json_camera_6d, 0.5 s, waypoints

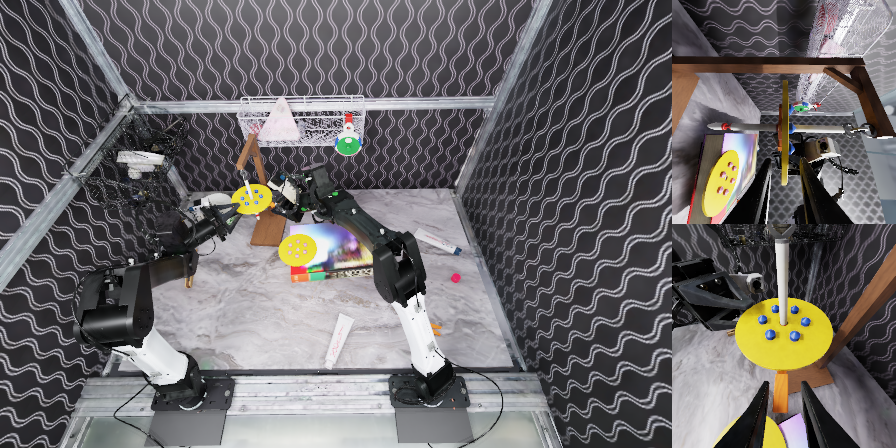R -180 -53 878, -86 8 50, 28 -74 61, 34. L -294 -42 853, 71 -55 44, -2 -64 -77, 27. Camera 867, -1 -63 -78
{"right": {"position": [-0.180, -0.053, 0.878], "rotation": [-0.418, -0.664, -0.620, 0.284, -0.744, 0.605], "gripper": 0.034}, "left": {"position": [-0.294, -0.042, 0.853], "rotation": [-0.708, -0.537, 0.458, -0.017, -0.636, -0.772], "gripper": 0.027}}

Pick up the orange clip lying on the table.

{"right": {"position": [-0.164, -0.055, 0.866], "rotation": [-0.422, -0.662, -0.619, 0.286, -0.745, 0.602], "gripper": 0.034}, "left": {"position": [-0.306, -0.035, 0.848], "rotation": [-0.730, -0.519, 0.445, -0.018, -0.636, -0.772], "gripper": 0.028}}
